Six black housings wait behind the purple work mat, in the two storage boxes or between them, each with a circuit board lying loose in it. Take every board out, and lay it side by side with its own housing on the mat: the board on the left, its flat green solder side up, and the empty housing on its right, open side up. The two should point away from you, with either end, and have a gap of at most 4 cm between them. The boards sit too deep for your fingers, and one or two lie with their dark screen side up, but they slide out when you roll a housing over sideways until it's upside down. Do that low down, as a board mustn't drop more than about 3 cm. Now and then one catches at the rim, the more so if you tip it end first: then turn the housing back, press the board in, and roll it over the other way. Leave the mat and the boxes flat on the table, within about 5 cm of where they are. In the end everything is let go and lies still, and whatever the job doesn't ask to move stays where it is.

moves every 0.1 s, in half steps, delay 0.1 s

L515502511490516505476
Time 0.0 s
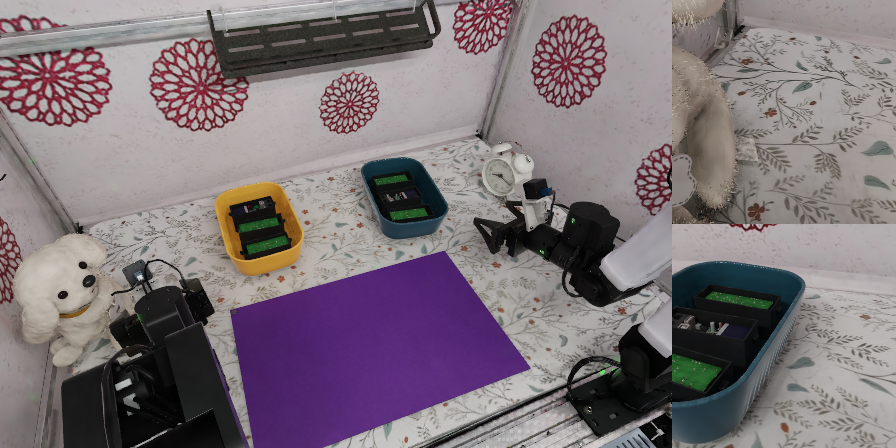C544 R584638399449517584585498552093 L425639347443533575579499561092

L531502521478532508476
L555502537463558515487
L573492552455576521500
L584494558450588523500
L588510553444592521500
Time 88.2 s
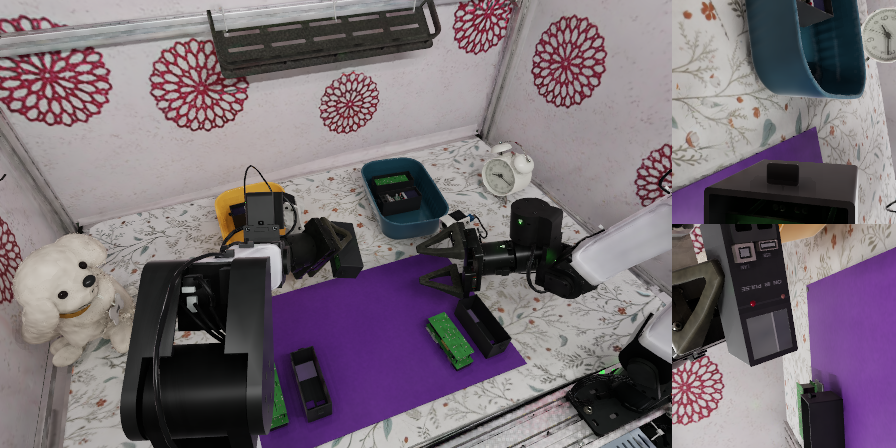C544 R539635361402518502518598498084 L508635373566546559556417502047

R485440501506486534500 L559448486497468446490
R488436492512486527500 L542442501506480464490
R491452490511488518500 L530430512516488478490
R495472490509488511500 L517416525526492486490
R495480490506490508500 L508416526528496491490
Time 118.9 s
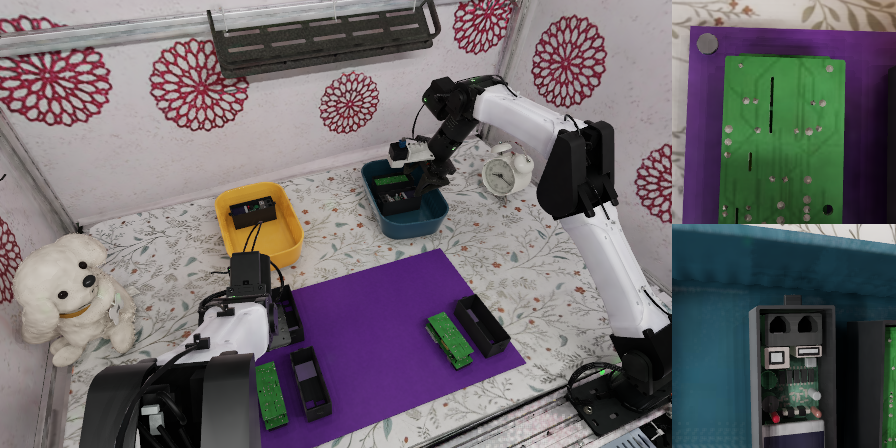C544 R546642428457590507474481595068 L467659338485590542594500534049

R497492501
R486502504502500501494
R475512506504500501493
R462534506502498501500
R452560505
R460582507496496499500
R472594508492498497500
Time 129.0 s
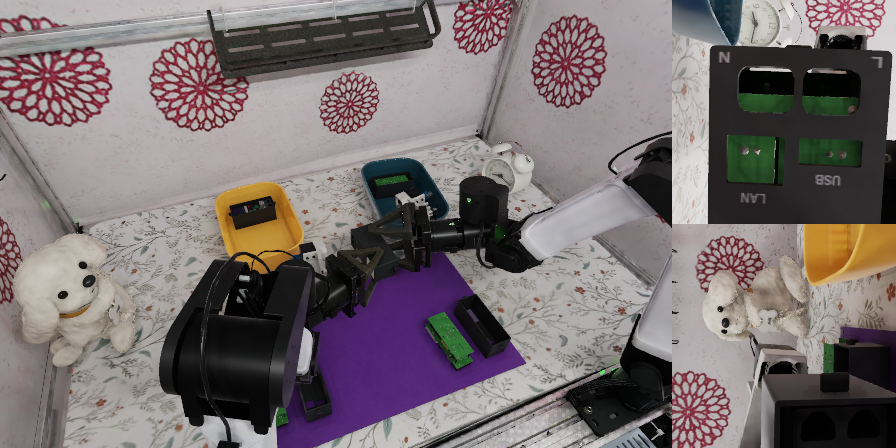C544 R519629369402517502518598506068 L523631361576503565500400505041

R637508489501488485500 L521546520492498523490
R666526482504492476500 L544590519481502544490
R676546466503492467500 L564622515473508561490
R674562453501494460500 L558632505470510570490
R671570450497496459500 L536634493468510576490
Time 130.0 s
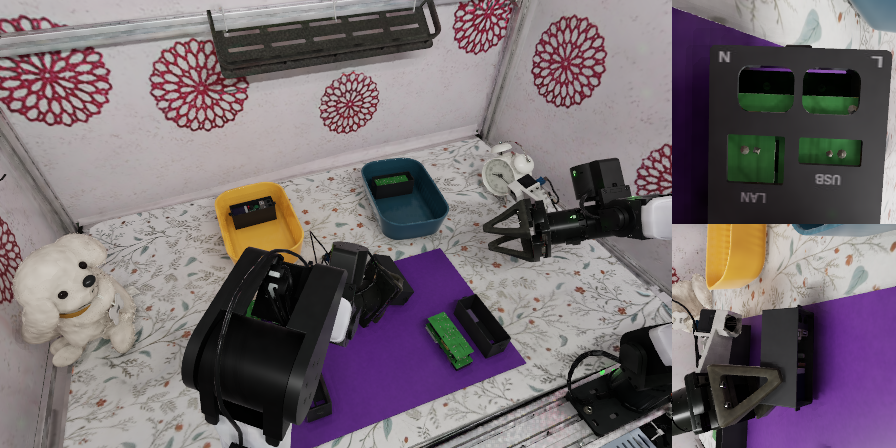C544 R573631374410541517544588520068 L532656364560556558553419524041

R510508478489498501500 L512492496487504538490
R504504480489498501500 L506498496483504539490
R504502482489498501500 L504502493480502540490
R503502484489498501500 L500510487476502545490
R503500486489500503500 L498522482472502552490
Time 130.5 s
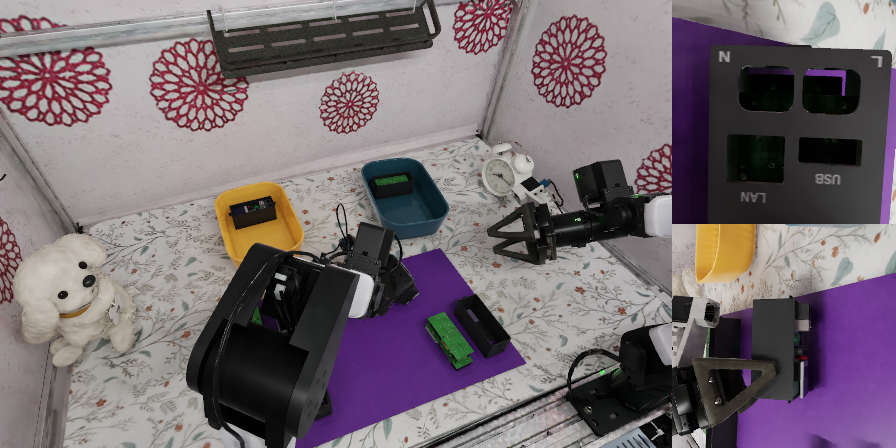C544 R575633373411543516545587520068 L534655364546572552570434528041

R502498488491500501500 L496526480468502559490
R503498492495500503500 L492530478466502564490
R501498496 L495524477466502564490
L494520475468502563490
L494518475470500559490
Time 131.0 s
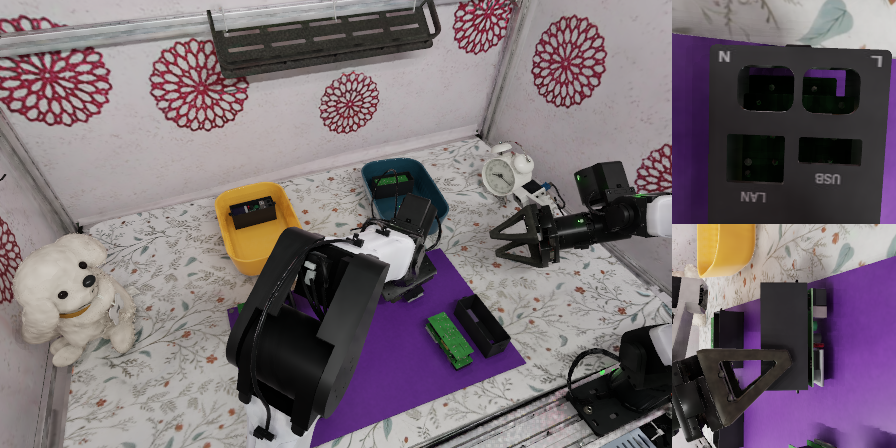C544 R575632371411542514544588517068 L538655366522588542587463532041

L490518473470498557490
L490518473471498554490
L489516475475498551490
L493514477480498542490
L498508480483498532490
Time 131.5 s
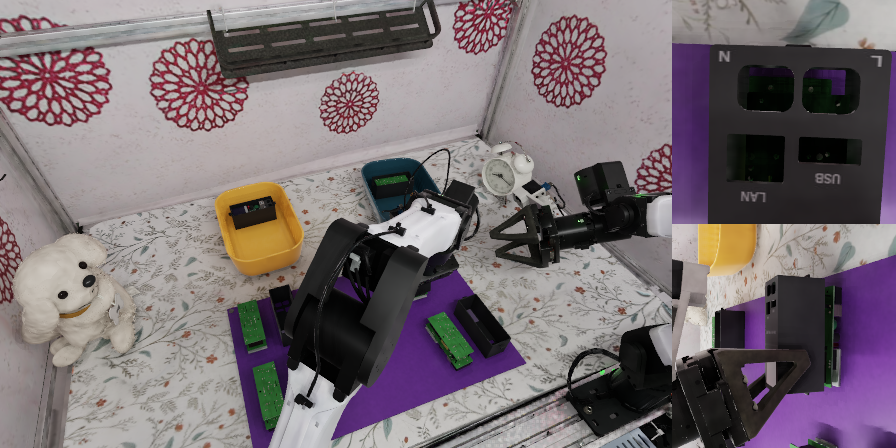C544 R575632371410542514544588517068 L542654368498594534594490533041

L499506483487498521490
L504506487491498514490
L501510485492498510490
L497514484492498510490
L497506484493496508490
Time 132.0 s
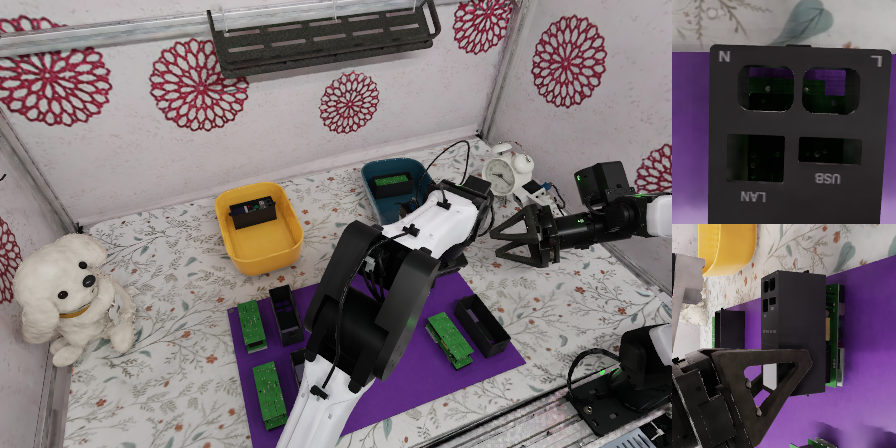C544 R575632371410542514544588517068 L544652368492594533595497532041

L496498486494496506490
L496498486494496506490
L496504486494498506490
L494508485492498506490
L494508485492498506490
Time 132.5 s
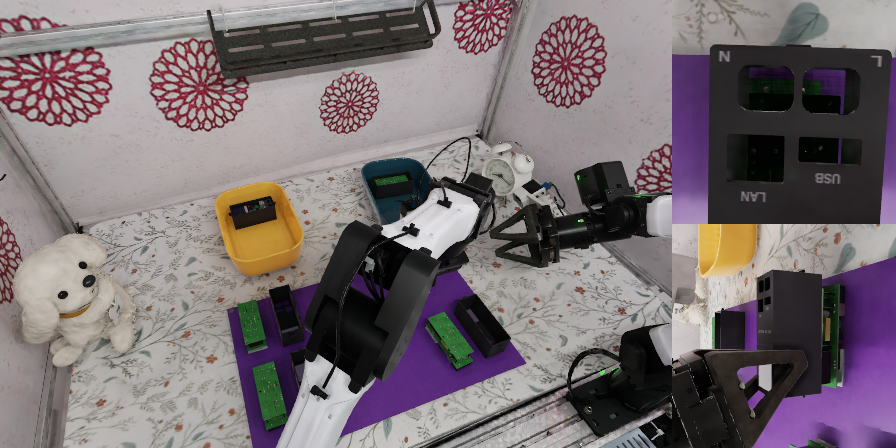C544 R575632371410542514544588517068 L544651369492594533595497532041

L495508484492498506490
L498508482492498506490
L496510486494498506490
L497512489494498504490
L499512491494498504490
L501510492
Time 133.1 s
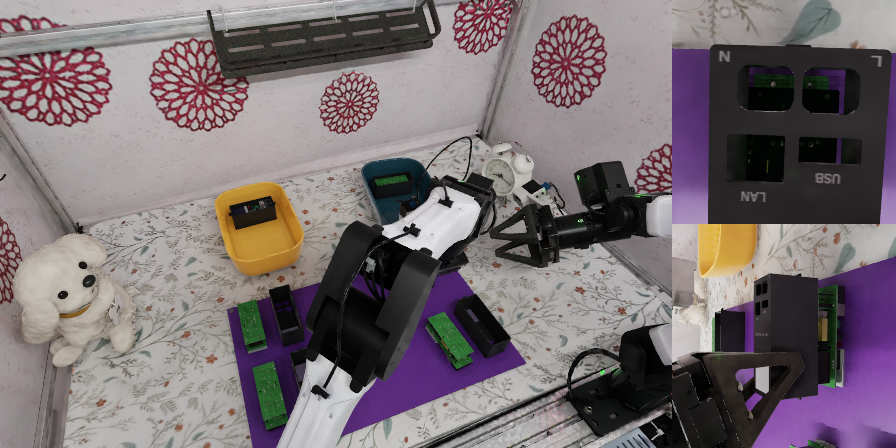C544 R575632371410542514544588517068 L543651368489594531594500533041

L500508494
L500506494
L502506494
L501506496
L501506496
L501506496
L501506496
L501504496
hold
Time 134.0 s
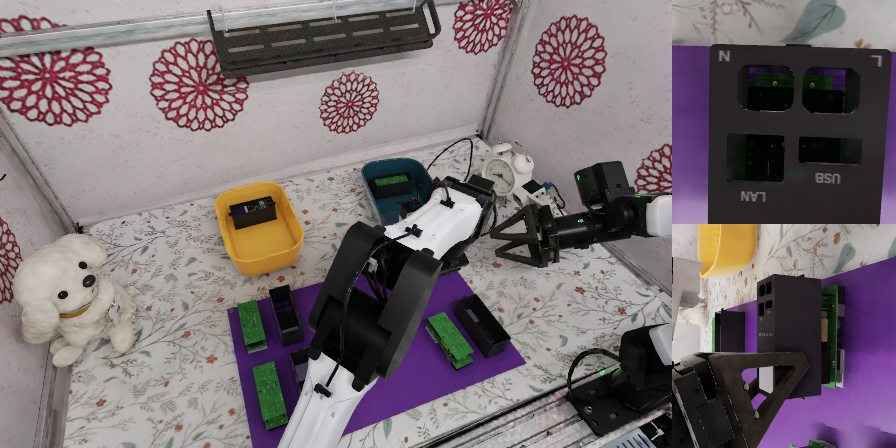C544 R575632371410542514544588517068 L543652368488594531594501534041

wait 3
L502484501505502497490
L505468504508502494490
L509450510515502488490
L516428514520502484490
L526374523534504461490
L535324535551506441490
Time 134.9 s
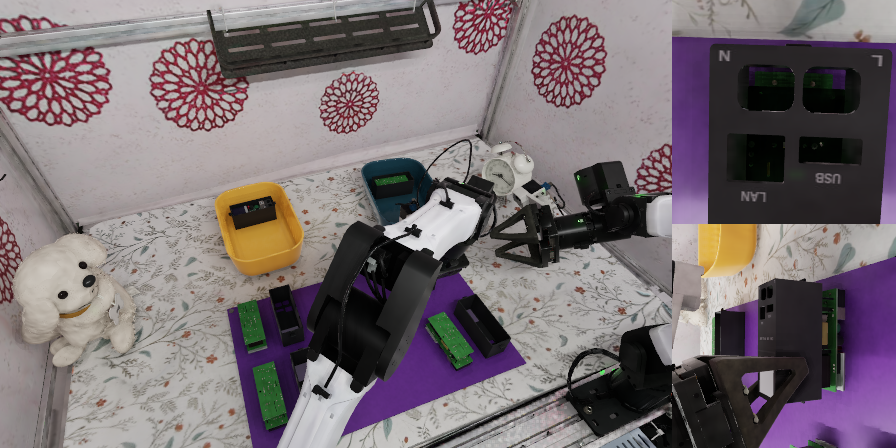C544 R575632371410542514544588517068 L544651367491595531594498534041

L524312535562508417490
L516318535567512400490
R486492510500504506516 L488362530560510396490
R471482518502508513516 L479392531556510396490
R444480521496510524509 L481404525553510398490
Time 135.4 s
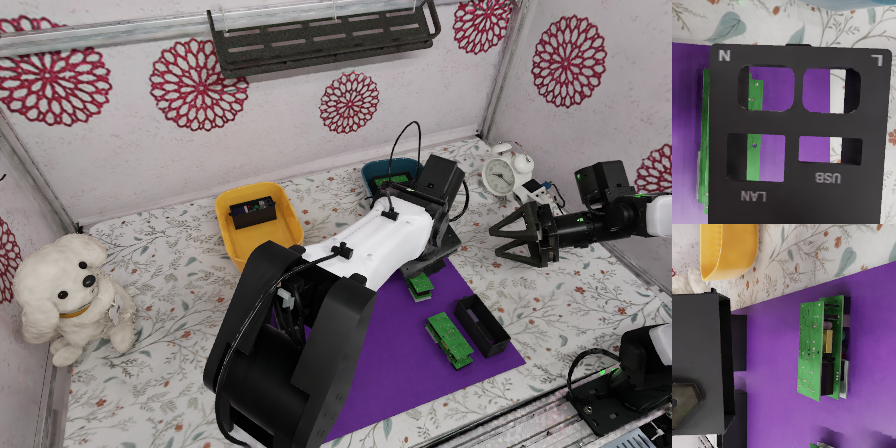C544 R575631373410541515543589516079 L542633363533581549582450527041

R423484516490512530500 L482398517555512398490
R408480511490512537500 L477384513560512398490
R403470512490512541500 L469374511564512397490
R401462511494512544500 L460386507562508403490
R403454512495514545500 L453402503558506408490
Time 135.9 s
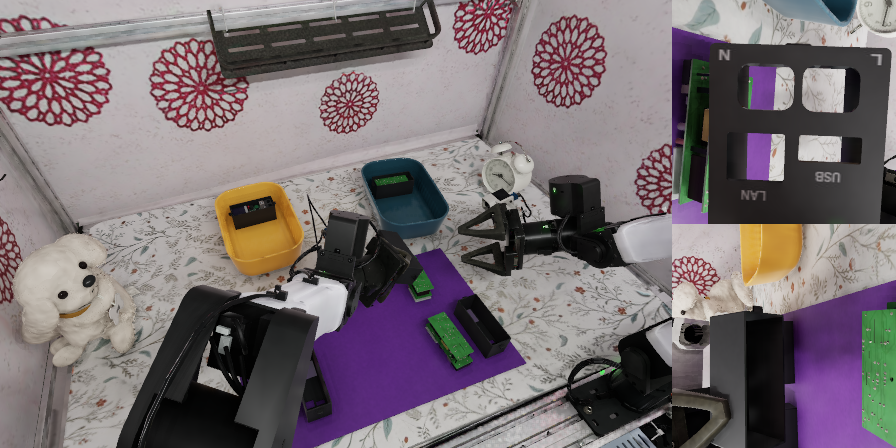C544 R558633371404527511528596506084 L532635361567546558543412521041

R404450510497512546500 L448430504548500421490
R405446506499512546500 L442462504535496434490
R418454500500508538500 L453452503533496452490
R428458495502504530500 L471426505536496468490
R454456499507504523500 L489398509542500480490
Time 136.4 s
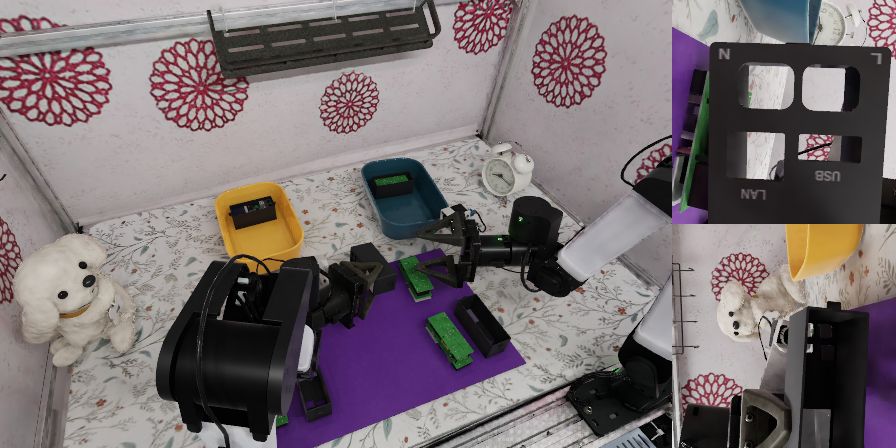C544 R538633368401510508510599496084 L523641360575518564506402520041

R474464502507504517500 L491410508539500490490
R490474505504506512500 L490432505532498494490
R496482505504506508500 L487442506527496496490
R497488503503506505500 L487446506524496498490
R497492503503504503500 L487450506524496498490
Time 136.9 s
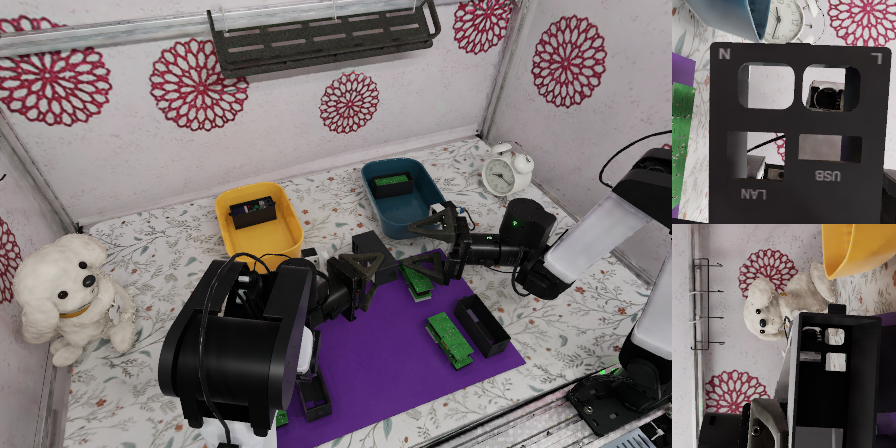C544 R534629367400503508503600497084 L523635360577508564501401512041

R497492503503504503500 L490454505522496497490
R497492503505504504500 L492458504520498498490
R499492504503504503500 L496468501515498499490
R499494502 L497478501509498499490
L500490500
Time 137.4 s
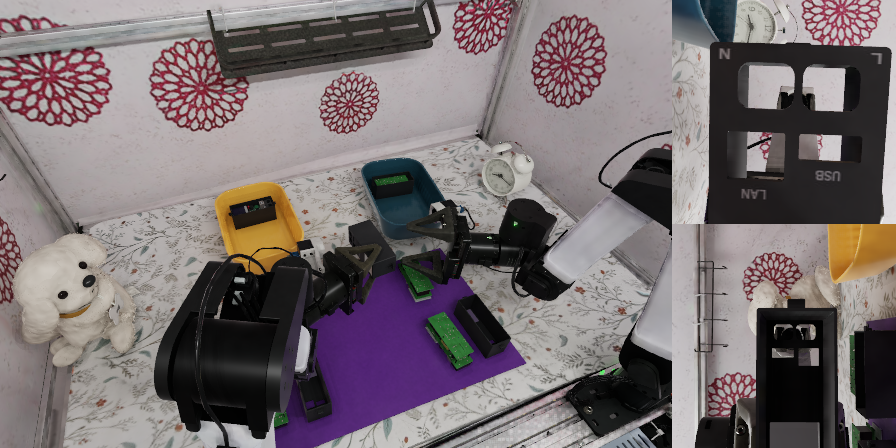C544 R534628368400502509501600498084 L522629361576501565499400503041

hold
L499506502
L500506500
L500506500
L500506500
L500504500
L502504501
L502504501
L500504500
L500504500
R478512509497502497500 L502504501
R458524520494506494500 L500504500
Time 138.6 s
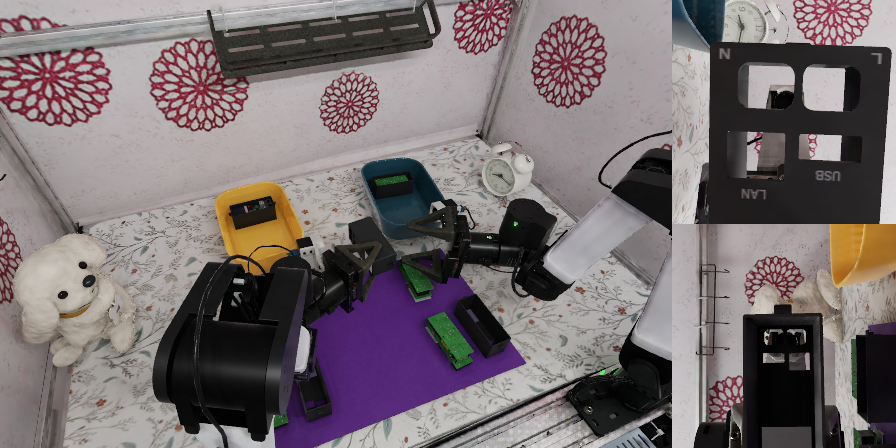C544 R534628368401501510501600499084 L522628361576500565499400501041

R427522524494506492500 L500504500
R411520525494506492500 L500504500
R429510516497502495500
R453506509499500497500
R480512508497502497460
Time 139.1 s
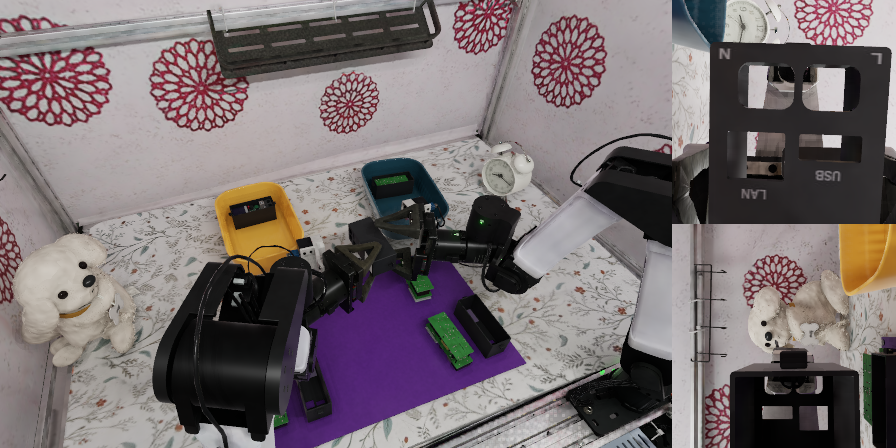C544 R519628369400501509501600499084 L522628361576500565499400502041

R491514508497502495460
R495514509497502495460
R496512507497502497460
R496510507499502497460
R496508507499502497460
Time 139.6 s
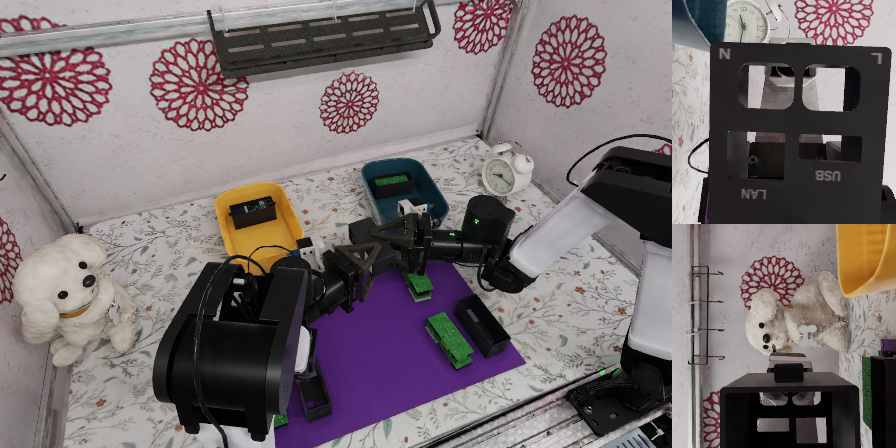C544 R518628369400502509502600498041 L522628361576500565499400502041

R496508507499502497460
R498500506500502500490
R501494504504502501490
R503494503 L502500501502502501529
R503494503 L502498501502502501529
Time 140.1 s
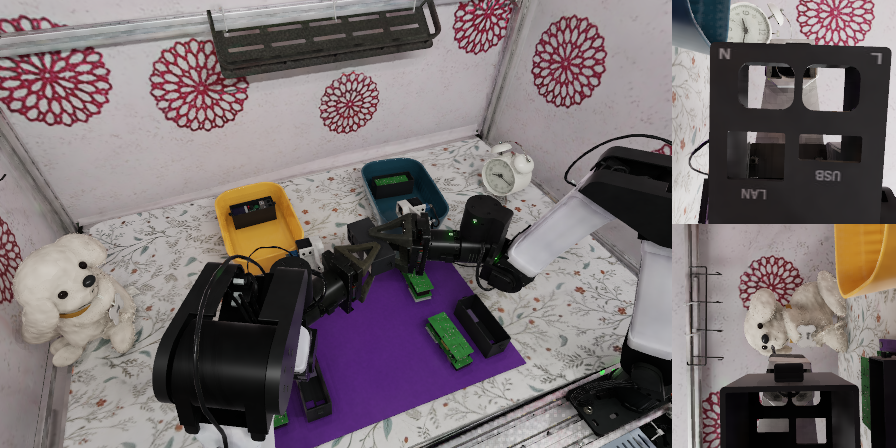C544 R518629370400502509502600497041 L521629362575501566499400502041

R503494503 L502498501502502501526
R502494501
R502492501
R503492499
R503492499
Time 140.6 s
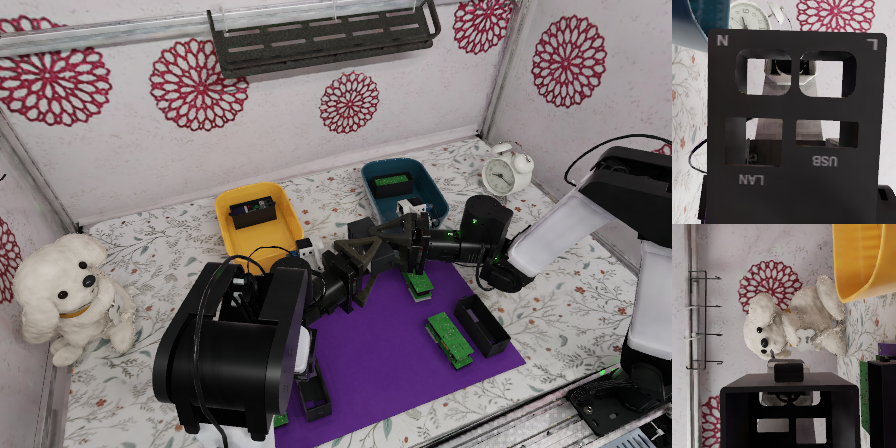C544 R518629370401503510502600497041 L522629361575501566499400502068

R503492499 L492486485504504501500
R501492498 L484474467508510501500
R517510493503498484490 L453474446508510501500
R531528489508496465490 L428476432506510500500
R556532489515494442490 L419486435502502501500
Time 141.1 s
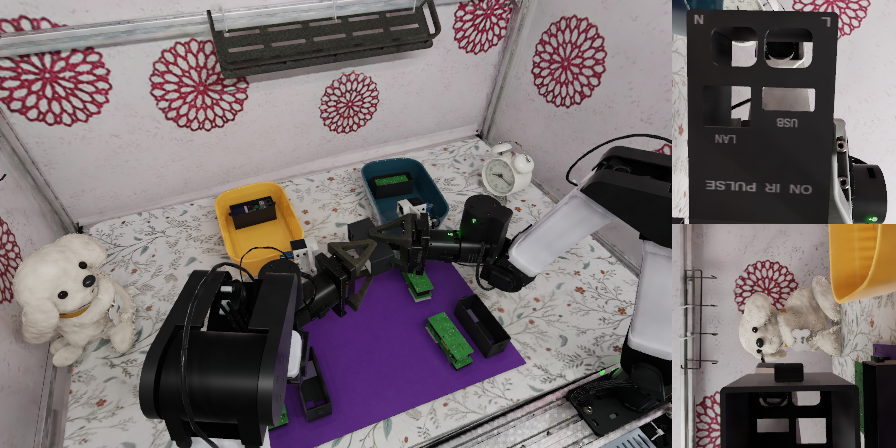C544 R518629370401506510506600499041 L517627357577500564499400501068

R578540493520496427490 L424494443497498501500
R596552496521498412490 L450496460
R604564499522500402490 L468502475496498501500
R611566503521502399490 L488508485
R618566506522504398490 L496510488494500498500
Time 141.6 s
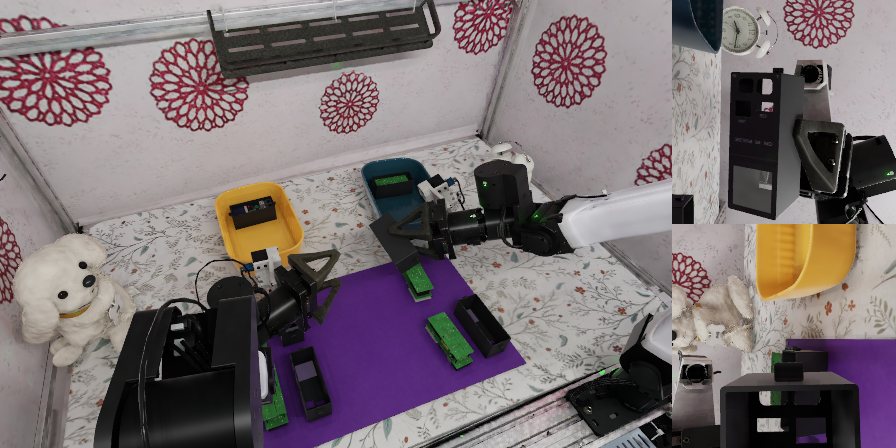C544 R530627371410540515542589518041 L504625350575499566499400499068

R619560504522502398490 L497506491
R617548503523502400490 L496504492
R614538505524502403490 L494504494
R616530505526504405490 L494504494
R609526503525502407490 L496502494
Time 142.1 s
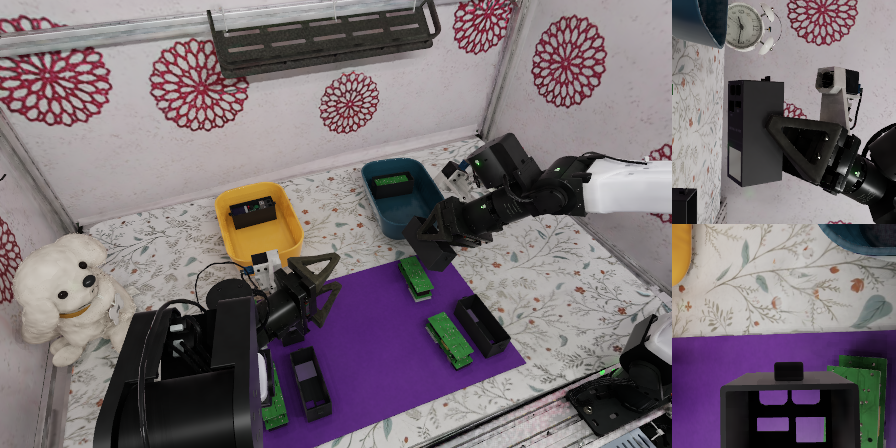C544 R546631375443577529582550529041 L504625349576500565499400501068

R604526505524504409490
R578520507520504429490
R555514506516504446490
R539506503510502463490
R527502501506502477490
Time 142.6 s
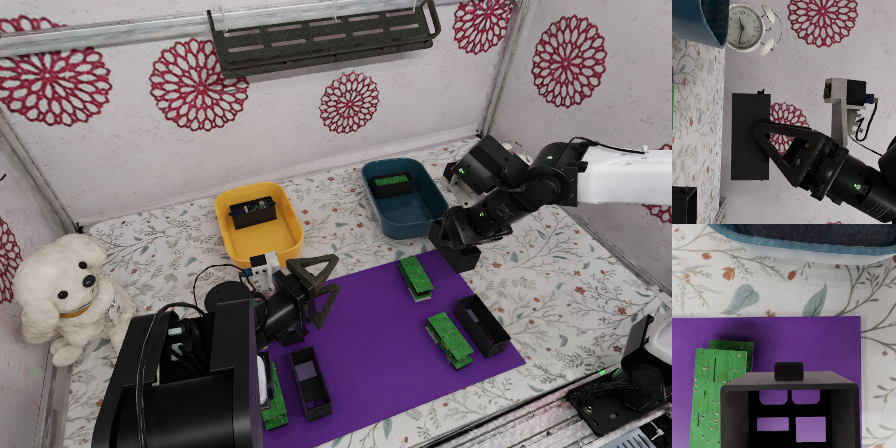C544 R556633375477588541594509534041 L504625349575500566499400501068

R522502499503502484490
R518506498500504487490
R514506496499504489490
R511506497499504491490
R511504497498504493490
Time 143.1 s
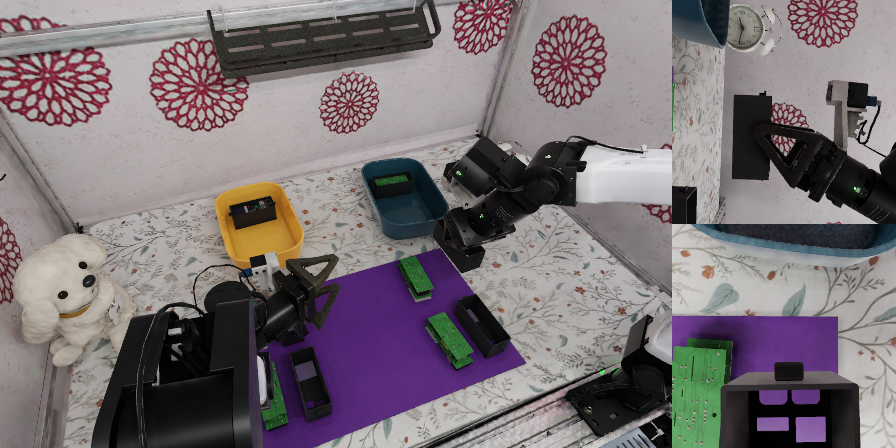C544 R558633376482588543594502535041 L504625349575500566498400501068

R509504499499504496490
R507502498
hold
hold
hold
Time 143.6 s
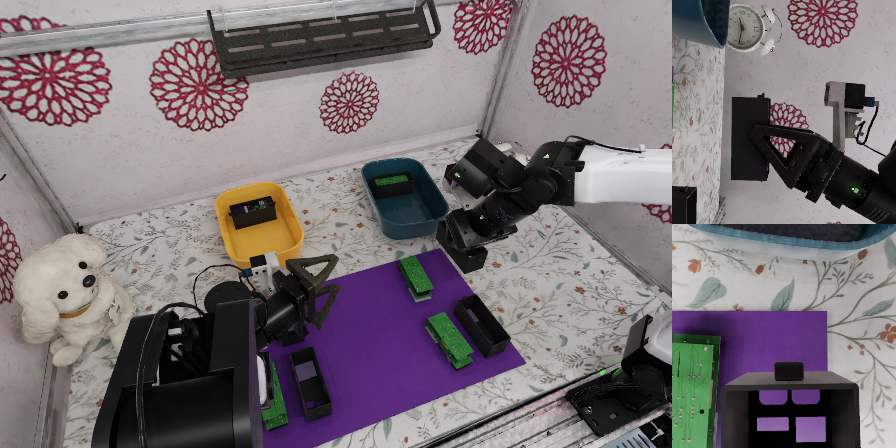C544 R559633375485589543594500534041 L504625349575500566498400501068

hold
hold
R491516508
R485532514503502503490
R478554520503504505490
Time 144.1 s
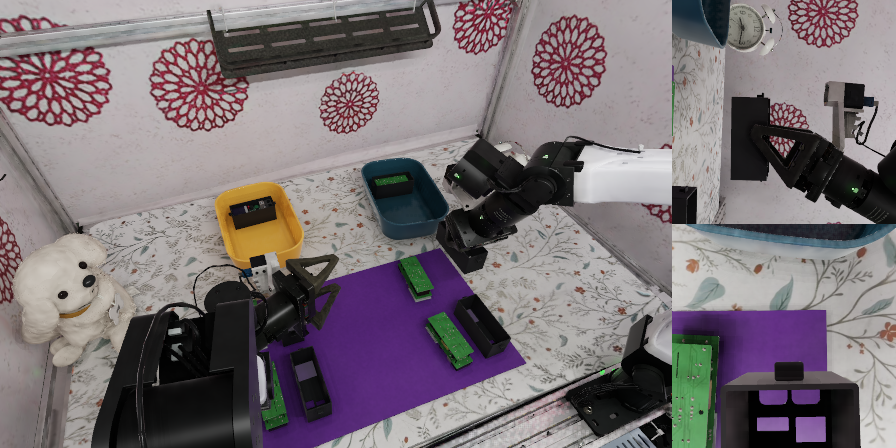C544 R559634376485589543594500533041 L504625349575500566498400502068

R477570524504504506490
R480580523503504505490
R482580523504504506490
R483568520504504506490
R486558516504504506490
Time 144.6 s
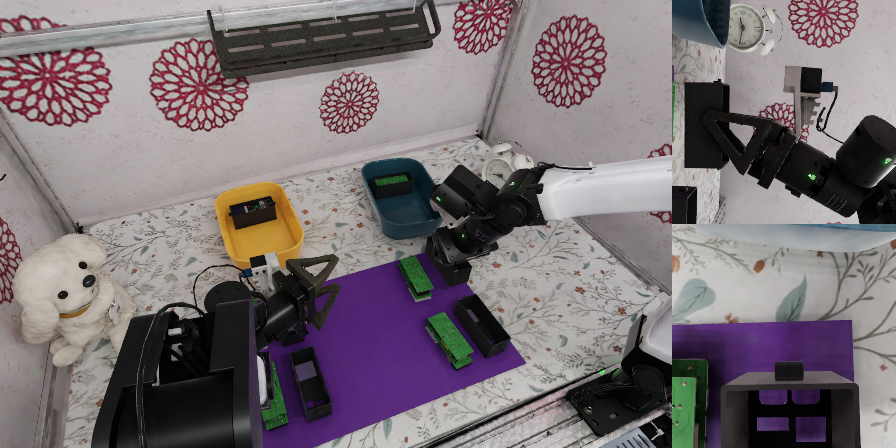C544 R556648378487589543595499531041 L504625349575500566498400502068

R489544513503502503490
R494538511
R498528506
R504522501500500500490
R504516499
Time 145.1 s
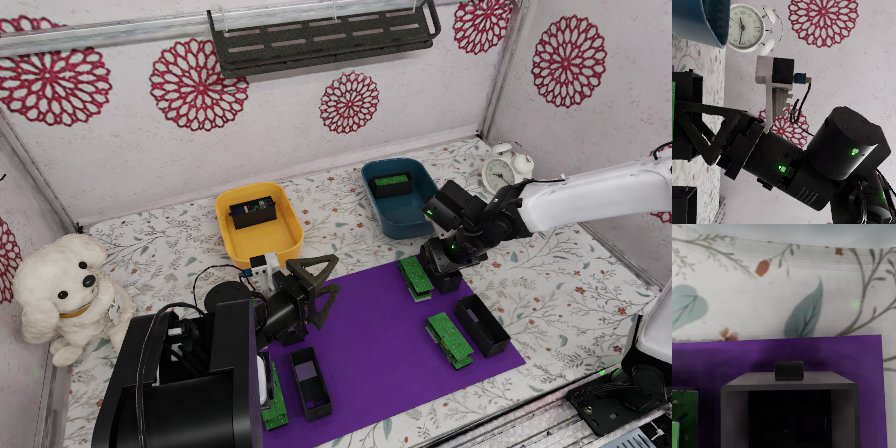C544 R554656380486589544595500530041 L504625349575500566498400502068

R506514500
R503508497500500500514
R501502496500498500514
R501502496500498500513
R501502496
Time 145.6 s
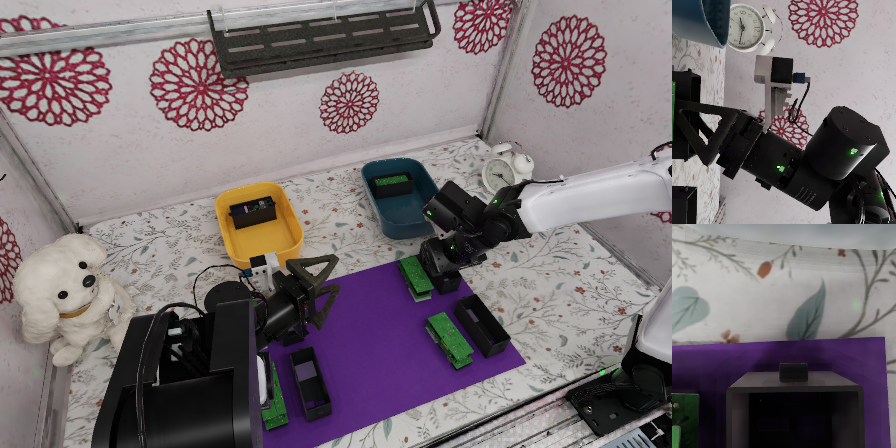C544 R554656380486589544595500530053 L504625349575500566498400502068

R503502497
R503502497
R503502497
R503502497
R503502497
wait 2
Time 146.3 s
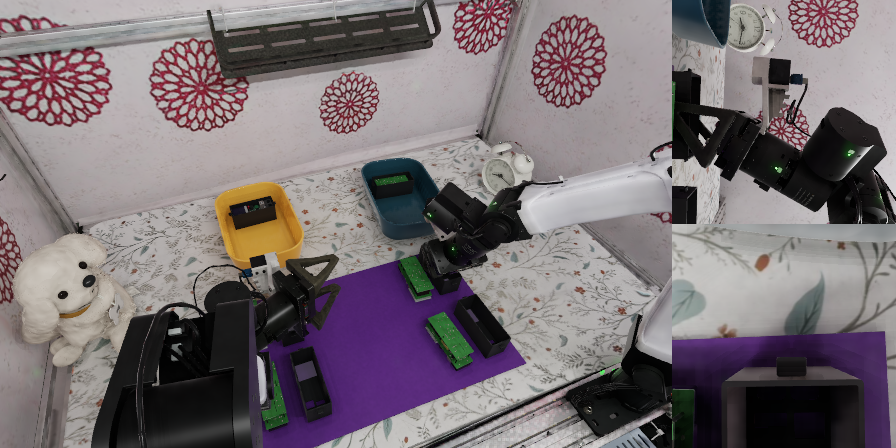C544 R555657380487589543595500530053 L504625349575500566498400502068

R497496501
R497496501
R497496501
hold
hold
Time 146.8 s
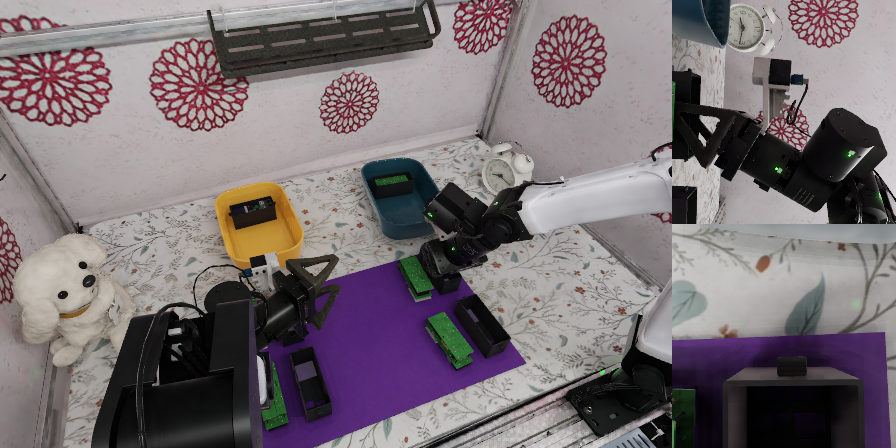C544 R555656380486589544595500530053 L504625349575500566498400502068

hold
R500474500504500506500
R498448499508500513500
R492408499516490522500
R485386499521480526500
R470374532532448517500
R455372565542420506500
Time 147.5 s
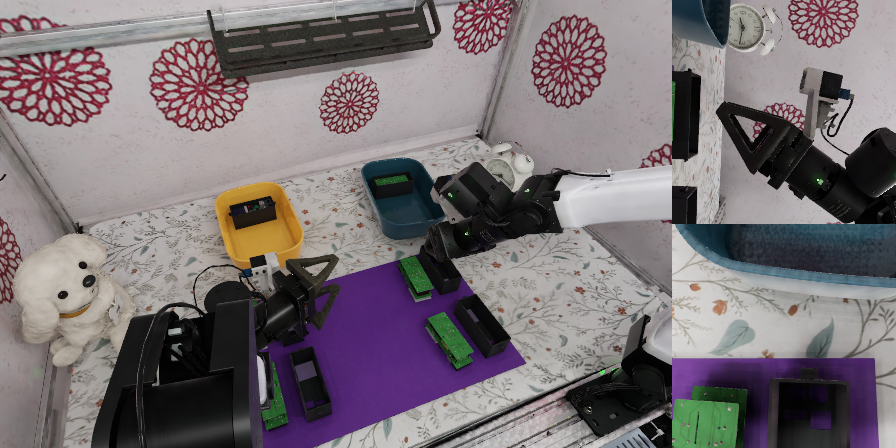C544 R552640380472581552592509537053 L504625349575500566498400502068

R457424604541402484515
R455466620539390471515
R466512615531386458508
R478536602522386453500
R486528597522388455500
